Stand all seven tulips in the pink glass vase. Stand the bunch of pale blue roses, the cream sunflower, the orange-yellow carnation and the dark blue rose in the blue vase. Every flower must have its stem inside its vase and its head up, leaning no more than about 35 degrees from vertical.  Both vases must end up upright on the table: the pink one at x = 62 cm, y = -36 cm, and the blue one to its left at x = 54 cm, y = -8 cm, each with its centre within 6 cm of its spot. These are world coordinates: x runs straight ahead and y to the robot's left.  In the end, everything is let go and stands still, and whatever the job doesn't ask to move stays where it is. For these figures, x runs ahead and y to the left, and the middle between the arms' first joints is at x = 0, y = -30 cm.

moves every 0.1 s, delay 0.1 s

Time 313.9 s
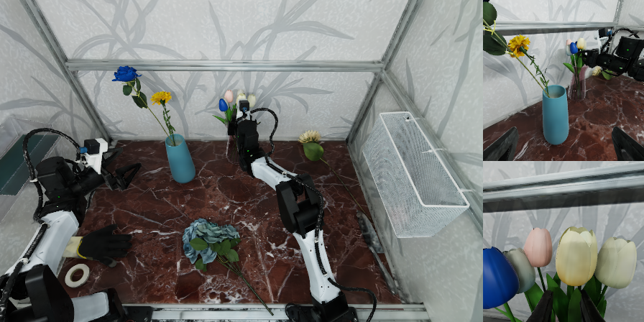C550 R493655440486493599599508515024 L413647375565509575576498435095

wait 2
R501499497
R501500495
R503501484
R504502474
R508499461498500499500
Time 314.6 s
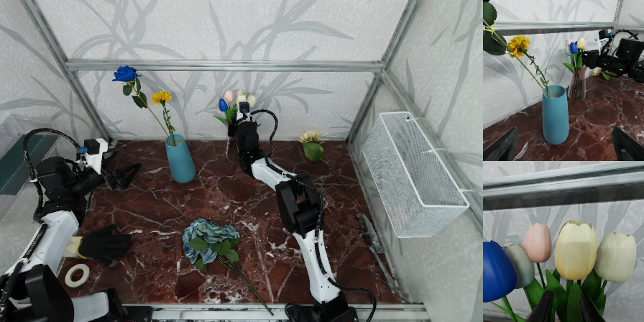C550 R494660438486494599599508515024 L413647375565509575576498435095

R513488454498500498500
R510484457498500498500
R517483462495499496500
R526485467491498493500
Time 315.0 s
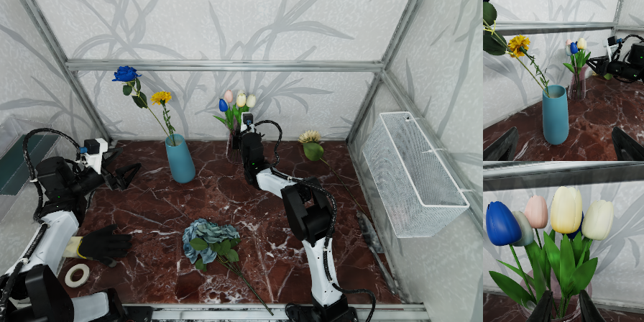C550 R498662426485501599599506515024 L413647375565509575576498435095

R525489474491498493500
R530497480488498491500
R536507484485497489500
R534516485484497489500
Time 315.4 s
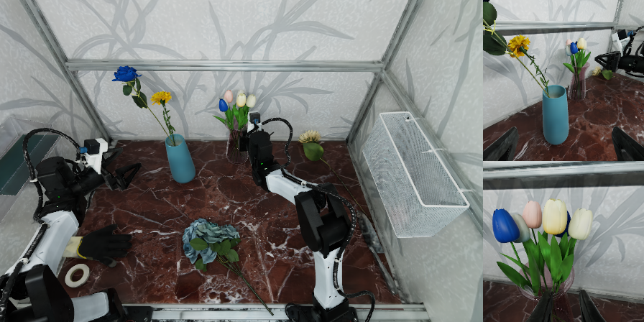C550 R506660421484511598599502516024 L413647375565509575576498435095

R536518485483496488500
R535517485483495488500
R533516485483495489500
R536516485483495489500
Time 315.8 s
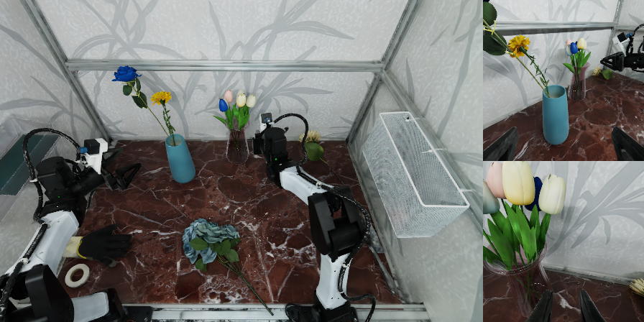C550 R518667420484529594598496518024 L413647375565509575576498435095

R537516486483495489500
R537512487484494489500
R537507489485494489500
R537505490486493490500
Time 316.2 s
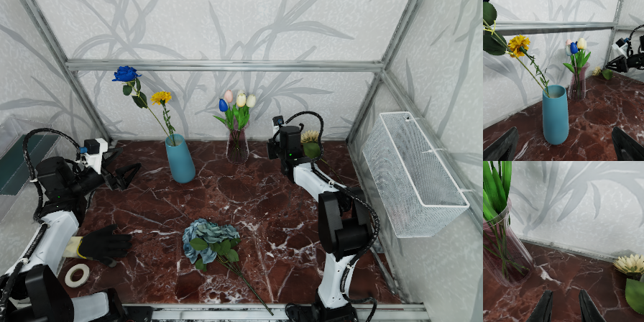C550 R532675419486547587597490521024 L413647375565509575576498435095

R536509490486493490500
R523509489489494492500
R523516489487494492500
R525523490485493491500
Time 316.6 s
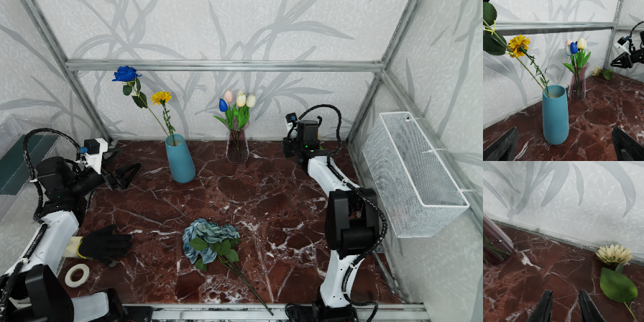C550 R543676418488556582596486524024 L413647375565509575576498435095

R532526492483493490500
R526523491486495492500
R528526489485495492500
R527526488484494492500
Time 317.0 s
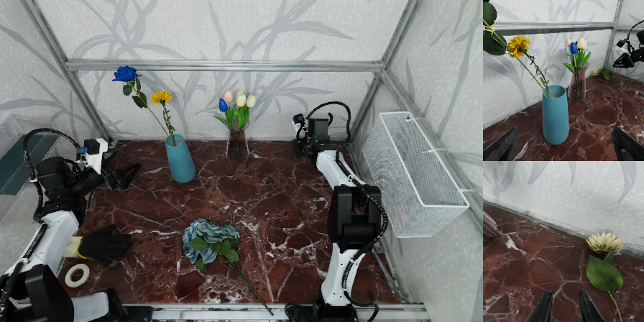C550 R554681418490566575594482528024 L413647375565509575576498435095

R532526490483494491500
R524522489486495493500
R527525486484495493500
R527526485483494492500
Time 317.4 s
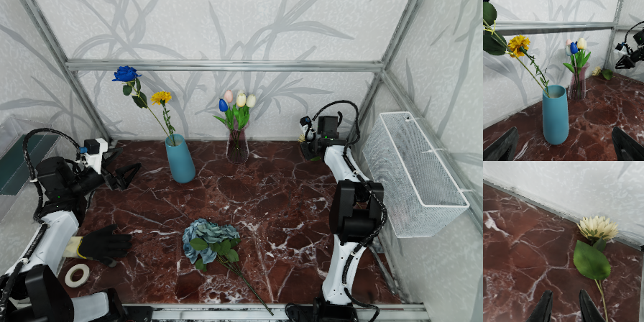C550 R563686418493574566592479532024 L413647375565509575576498435095

R533527487482494491500
R525524485485495493500
R527526482484495493505
R528526481482495492505
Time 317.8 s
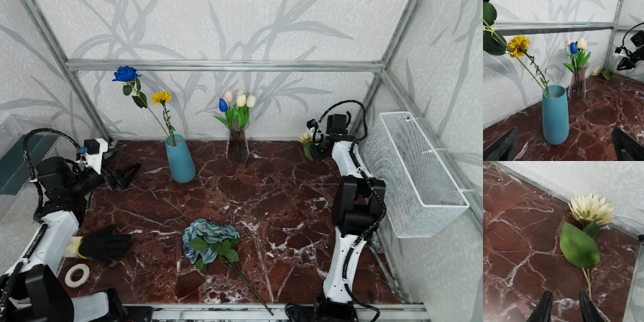C550 R573692418496582557590478538026 L413647375565509575576498435095

R532524484482495491500
R528523483484496493500
R525523479484496494500
R520520479485496494500
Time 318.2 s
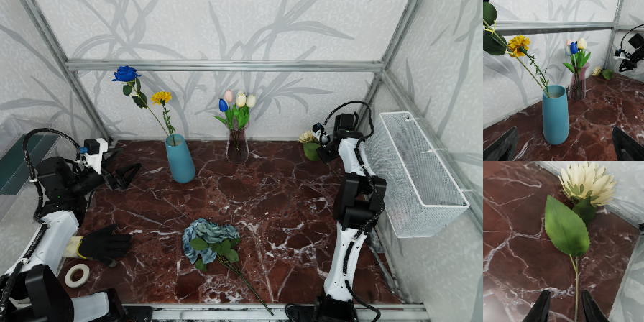C550 R582697417500588548587476542029 L413647375565509575576498435095

R517517482487496494500
R514516483488496495500
R512515483488497496500
R511513485489498497500
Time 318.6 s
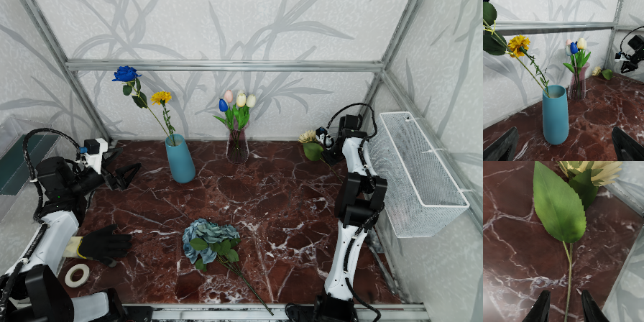C550 R587700416503590543585476546029 L413647375565509575576498435095

R509512485490498497500
R508511484490498497500
R508511484491498497500
R508511486491498498500
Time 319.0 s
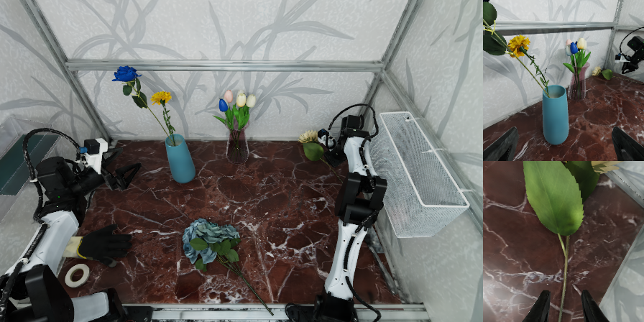C550 R590702415505592539584475548029 L413647375565509575576498435095

R506510486492498498500
R504509487492498499500
R501508486493499499500
R500506487493499500500
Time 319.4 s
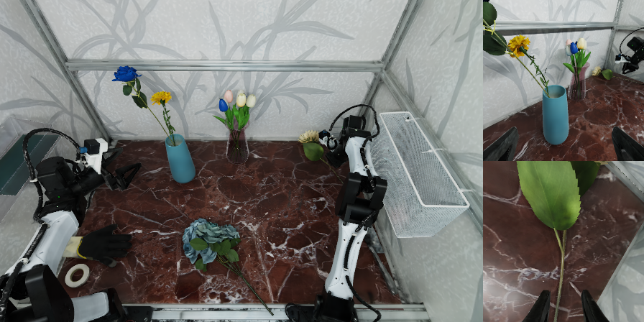C550 R592703415506593537584475548029 L413647375565509575576498435095

R500506488494499500500
R500506488494499500500
R500506490495499500500
R500505492496499500500
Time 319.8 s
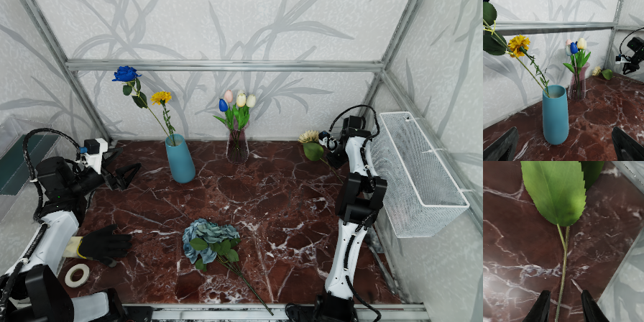C550 R592703413506594534584477550029 L413647375565509575576498435095

R500504495
R500503497
R500502499
hold
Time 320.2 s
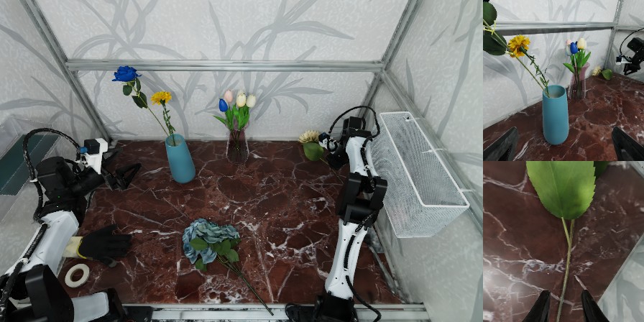C550 R592704412505594532583478551029 L413647375565509575576498435095

hold
R500504502
R501508503
R502517507500502500500
R504523510
R504519510
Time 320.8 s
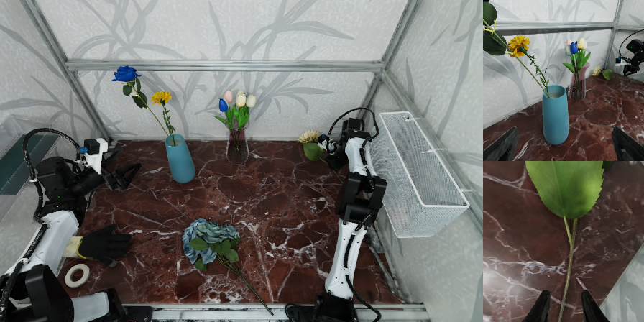C550 R592709412505595530583479551029 L413647375565509575576498435095

R504516511502502499500
R504510511504503499500
R504508512504503499500
R504509511504503500500
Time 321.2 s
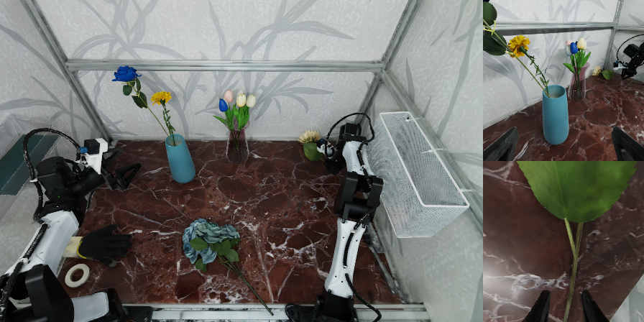C550 R593714414506595531583478551029 L413647375565509575576498435095

R503509508502502500500
R502508507
R502505507
R502503509503502500500
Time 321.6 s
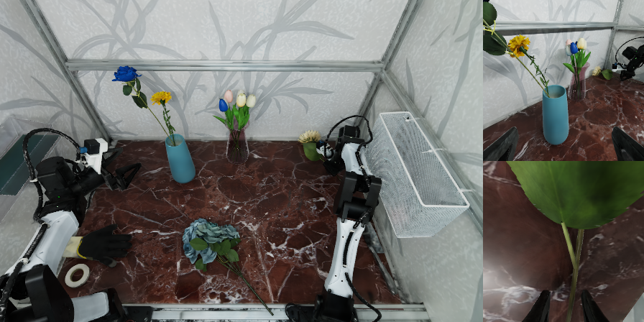C550 R593719414506595529584479551029 L413647375565509575576498435095

R502503510503502500500
R502502510503502500500
R502500508503502500500
R501500506503502500500
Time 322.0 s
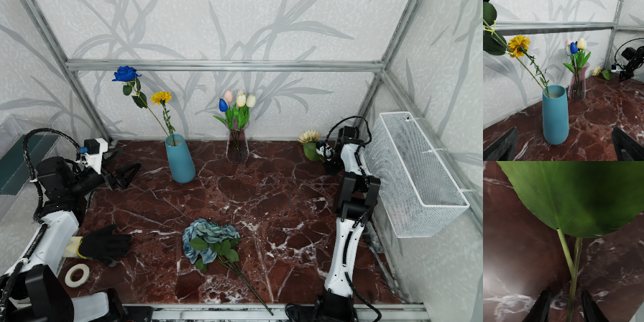C550 R594720416506595530584479550029 L413647375565509575576498435095

R500500505
R500500504
R500501503
R500502501
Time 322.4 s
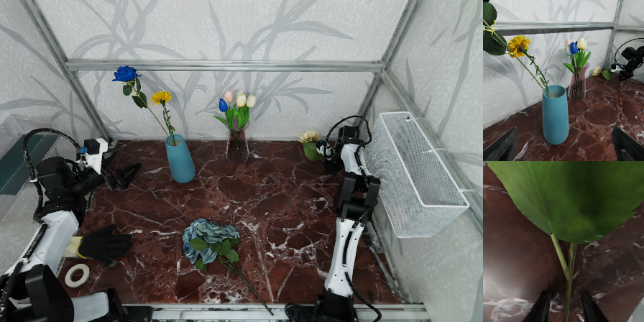C550 R594719417507594532584477549029 L413647375565509575576498435095

hold
hold
hold
R499501498
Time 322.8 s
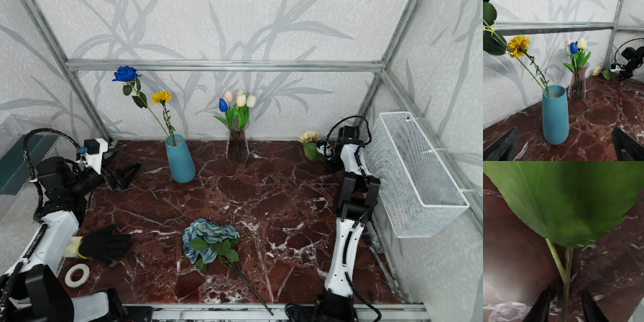C550 R594720418507594533585477548029 L413647375565509575576498435095

R499501498
R499501498
R499501498
R499501498
R499501498499500500472
R499501498499499500472
R499499499499500500489
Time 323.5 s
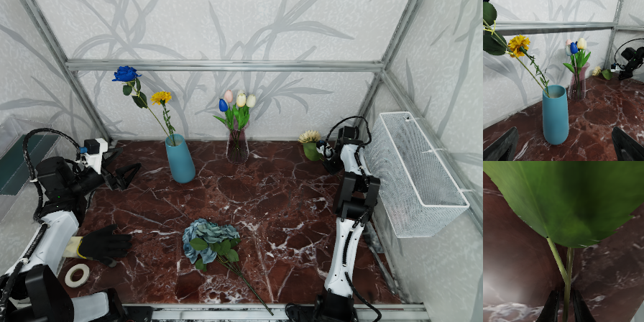C550 R594720417507594533585478547004 L413647375565509575576498435095

R499498500
R499498500
R500498501
R500495501
R500492500
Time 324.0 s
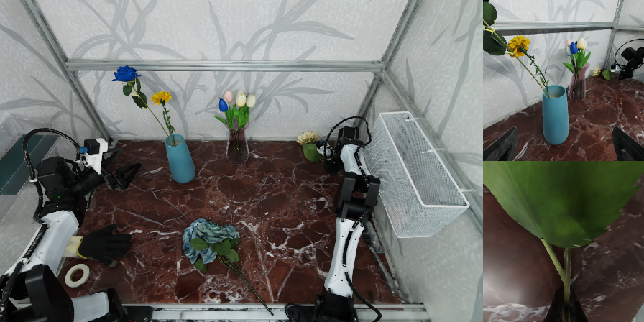C550 R594720417507594532585478547004 L413647375565509575576498435095

R498483500
R497475500502499500498
R490459497505499501498
R484446495508499503498
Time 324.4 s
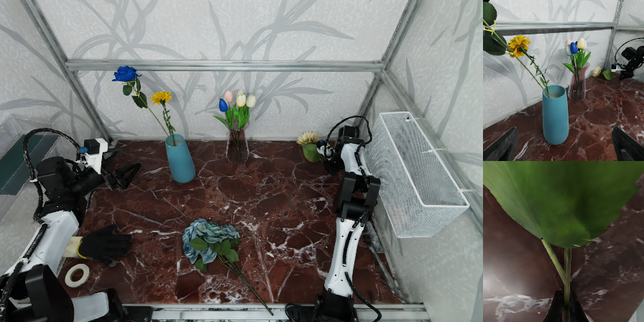C550 R594719416506595530585479548003 L413647375565509575576498435095

R474429493512500504498
R477432500513500504498
R470426504517500505498
R477444508514500504498
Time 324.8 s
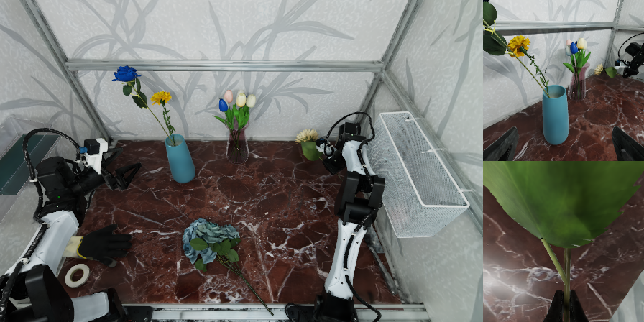C550 R588707411504594533586480547003 L413647375565509575576498435095

R484461505510500504498
R491471508509500503498
R495475507508500502498
R495475507508500502498
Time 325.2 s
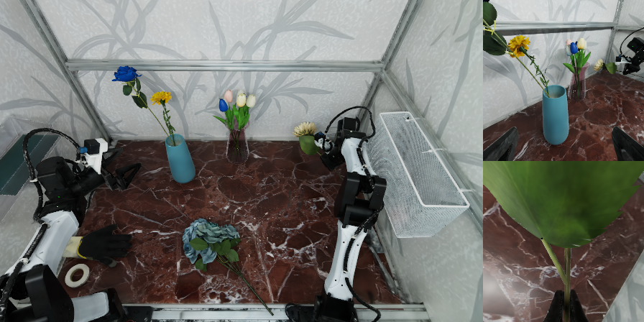C550 R585703411502594535586480547003 L413647375565509575576498435095

R496476507508500502498
R496476506508500501498
R498479506507500500498
R499485505505500500498
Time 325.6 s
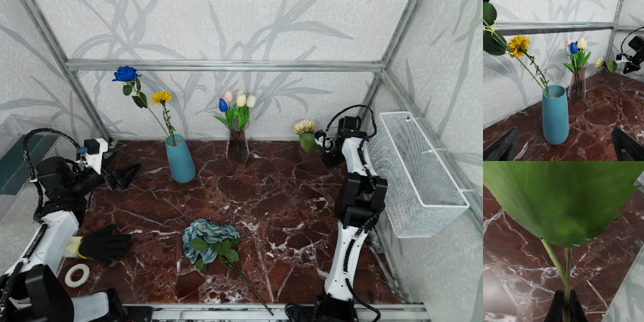C550 R585698412501592540586479546003 L413647375565509575576498435095

R499495504
R499503501
R500505500
R500505500
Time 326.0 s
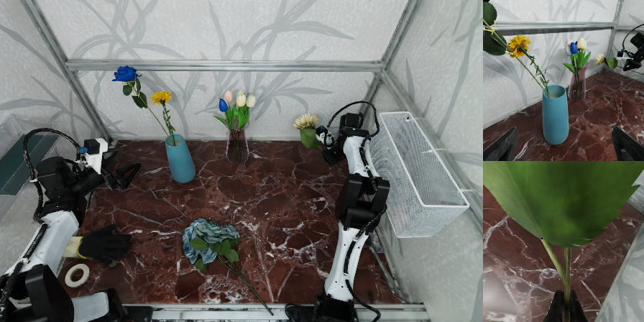C550 R584696413501590543586478545003 L413647375565509575576498435095

R500505500
R500505500
R500505500
R500505500
R500504500
R500504500
R500504500
R496501499500500500498
R491497498501500501498
R478486496505500504498
R467473493509500506498
R454452492515499508498
R447431496521500509498
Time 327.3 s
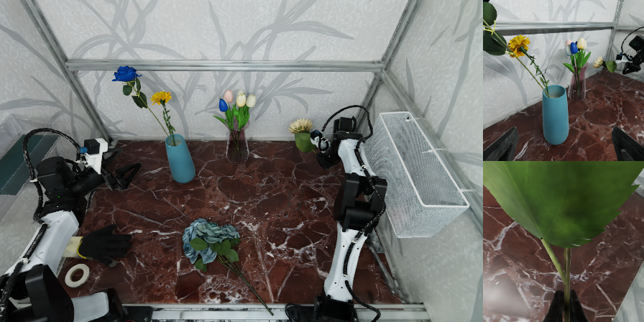C550 R575698409497591542587482546003 L413647375565509575576498435095

R462438502520500507498
R462441502520501508498
R460449498518501510498
R452451492517502511498
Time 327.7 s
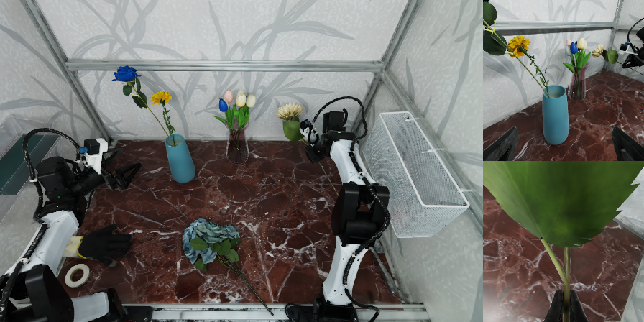C550 R561682409490581557588480544003 L413647375565509575576498435095

R445441492520501512498
R442432495522500513498
R444430495523501513498
R448432495523502513498
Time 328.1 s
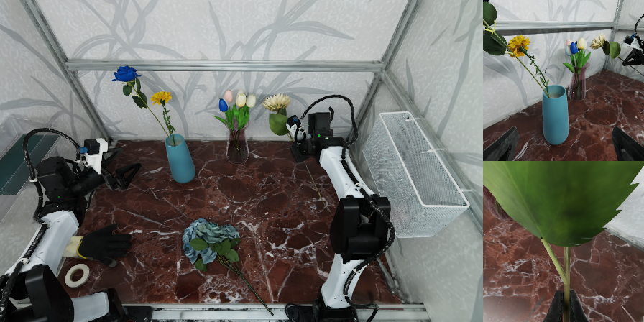C550 R541668406480570569588482543003 L413647375565509575576498435095

R449437494522503513498
R451437494522504513498
R453435495522505513498
R454434494522505513498
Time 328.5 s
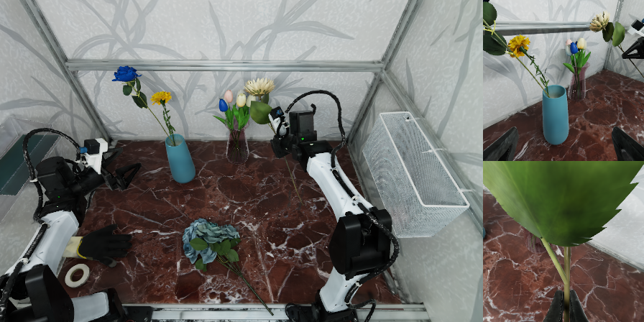C550 R521654402470555578589486544003 L413647375565509575576498435095

R455432494523506513498
R456431493523506513498
R457428494523506514498
R459424494524506515498
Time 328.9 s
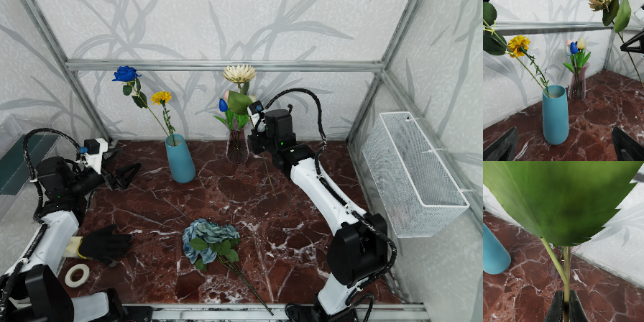C550 R501643399464540584589488543003 L413647375565509575576498435095

R459418494526507516498
R459419496526507516498
R457425497524507516498
R457433499522507515498
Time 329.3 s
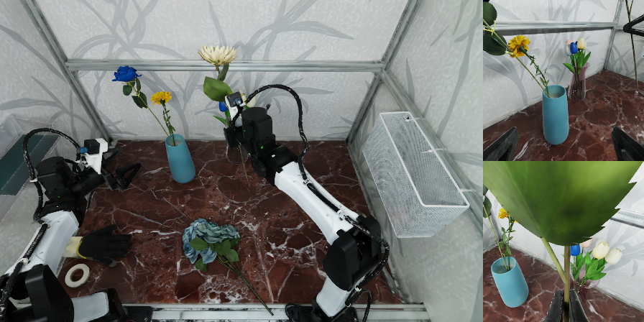C550 R483622395460516590590490542003 L413647375565509575576498435095

R457439499520507515498
R459441498520506515498
R460439496520506515498
R464442497520506514498
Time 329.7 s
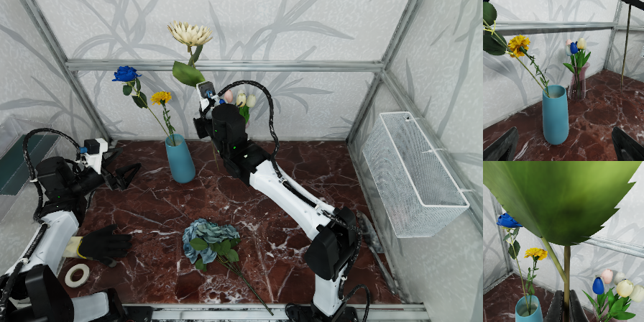C550 R464608393458496591591494541003 L413647375565509575576498435095

R467446498519506514498
R475464508518506514498
R483481516516507513498
R489494520514506512498
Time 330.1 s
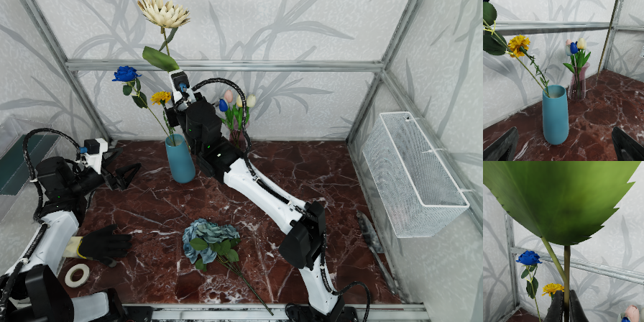C550 R451597393460475588591499541003 L413647375565509575576498435095

R497495515510506509498
R501492512509505509498
R506486508509505509498
R507483507510504510498
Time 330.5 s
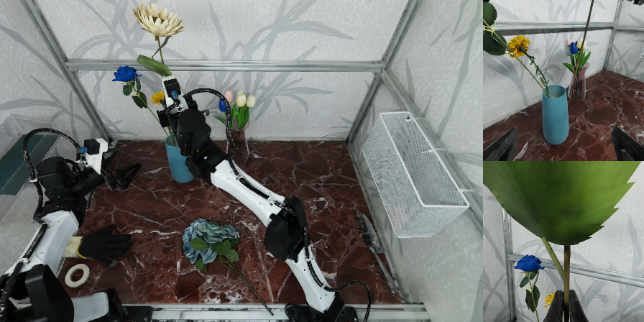C550 R446601398463467587592501539003 L413647375565509575576498435095

R505490508508504508498
R503496510506504506498
R502500510505504505498
R503500510505504505498
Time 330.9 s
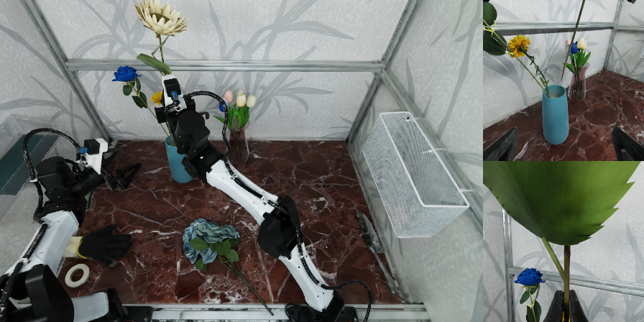C550 R444599399466460585592504539003 L413647375565509575576498435095

R503500510505504505498
R505498508504504504498
R507498507503504502498
R509497506501504501498
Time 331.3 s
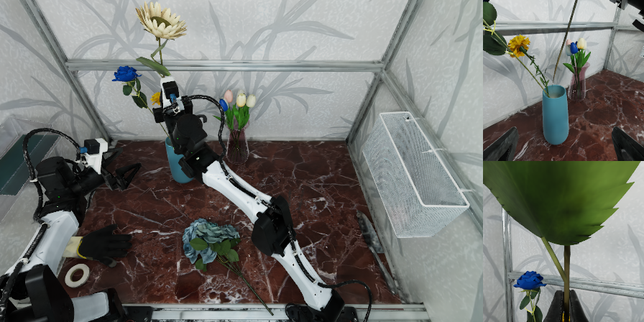C550 R443601401467457584592506539003 L413647375565509575576498435095

R510496505502504502498
R509496505501503502498
R509497505501503501498
R508498505501503501498
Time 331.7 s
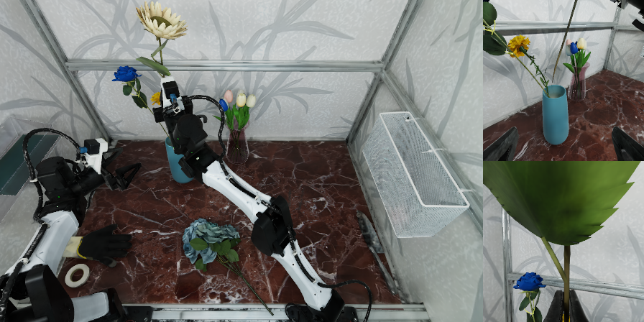C550 R443599401468456584592506539003 L413647375565509575576498435095

R506500505
R503501503
R500502501
R498502500
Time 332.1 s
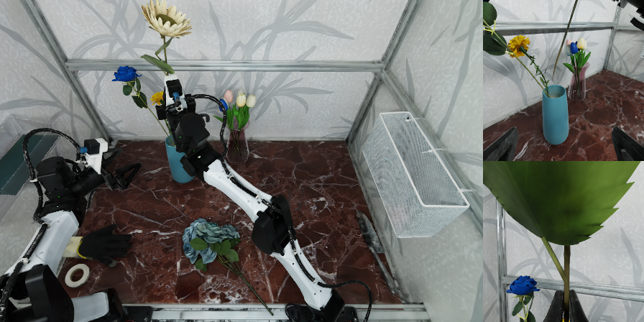C550 R446599402470455584593507536003 L413647375565509575576498435095

R498502500
R498502500
R498501499
hold
hold
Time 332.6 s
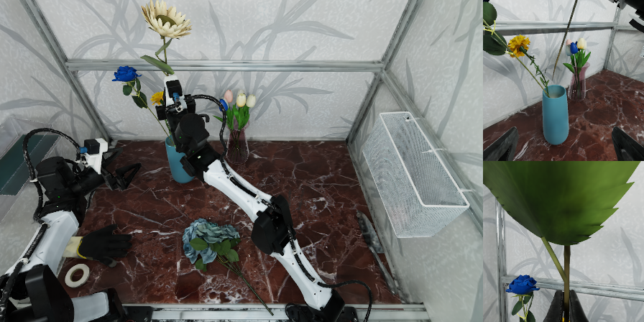C550 R445600402471455584593507536004 L413647375565509575576498435095

R498504501498500499509
R498508503497500499500
R495520508494501497500
R491532512491502495500
R488545517488502493500
R486554520486502492500
R487549518487501493500
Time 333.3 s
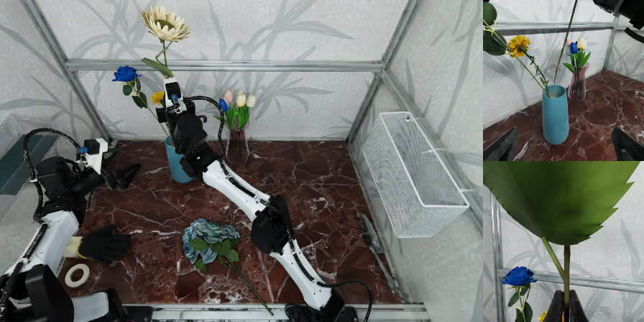C550 R444607405471462588594505533004 L413647375565509575576498435095

R488549517487500493500
R489548516487500494500
R491542513489500495500
R491544513489500496500
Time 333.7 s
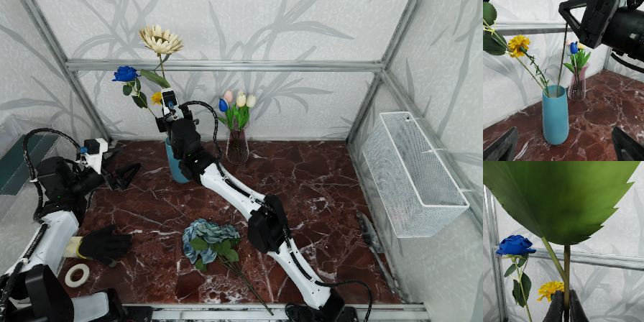C550 R439621410468475591594501533004 L413647375565509575576498435095

R491545512489499497500
R492541511490499498500
R492542511490500499500
R492544511490500499500
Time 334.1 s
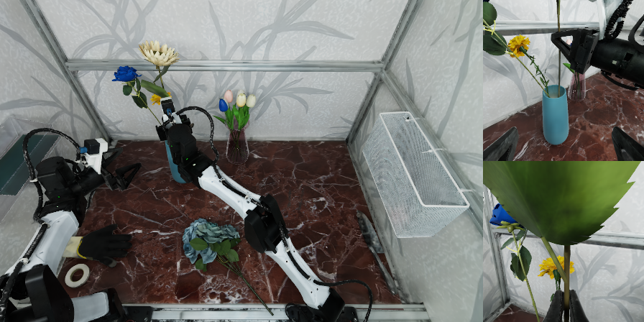C550 R436634412466485593594500534004 L413647375565509575576498435095

R494538510492500500500
R495534509492500500500
R496526507494500501500
R497520506495501501500
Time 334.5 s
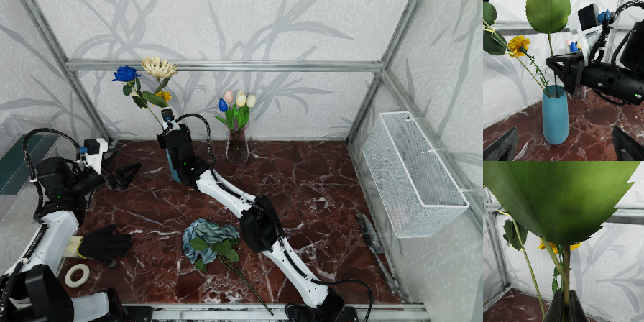C550 R434647415466493594594500534004 L413647375565509575576498435095

R498517505496501501500
R499513505496501501500
R501512503497501501500
R502510502
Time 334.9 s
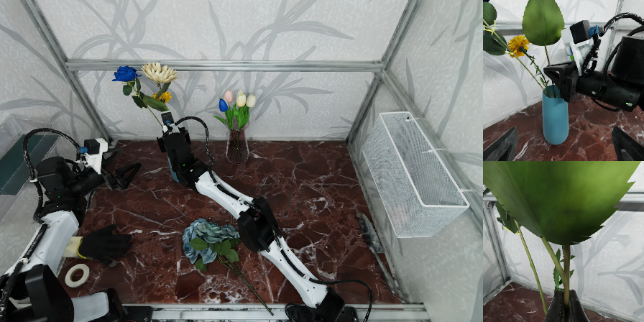C550 R432652416466496594594500534004 L413647375565509575576498435095

R502510502
R502509501
R503504501500501503500
R503505501500500504500
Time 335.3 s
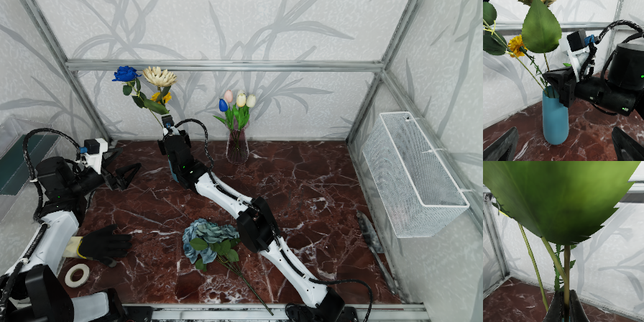C550 R432656416466499594594499534004 L413647375565509575576498435095

R503500501500501504500
R503496500500501504500
R503494500500500503500
R503494500500500503500
